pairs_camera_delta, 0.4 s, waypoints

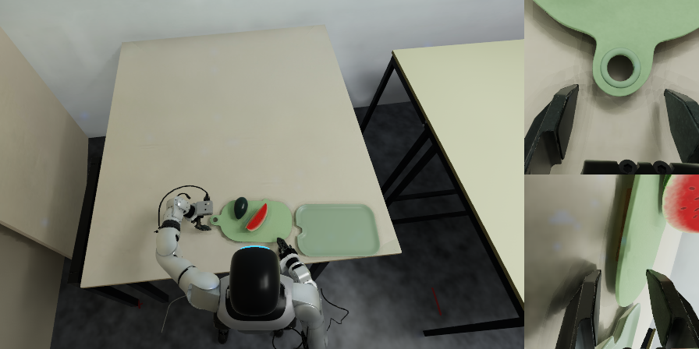R 66 258 1156, -36 -47 80, -19 -81 -56, 34. L -205 178 1201, 55 41 72, 6 85 -52, 65. Camera 1154, 1 -50 -87

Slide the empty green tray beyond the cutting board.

R: position x=+98 y=-2 z=-39 rotation rx=-1.6 ry=-8.5 rz=+15.1 grip=-14 | L: position x=-43 y=-9 z=-58 rotation rx=+0.5 ry=+0.4 rz=-0.2 grip=+17
